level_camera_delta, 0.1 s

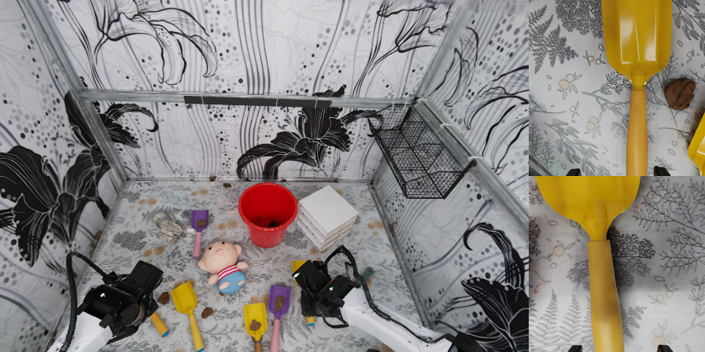R 178 823 250, 3 97 24, 100 -2 -6, 43. L -319 771 209, -25 94 23, 70 1 72, 41. Camera 893, 2 73 69, 100 -3 0

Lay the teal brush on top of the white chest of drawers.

R545450501500533496507 L500500500500500500501
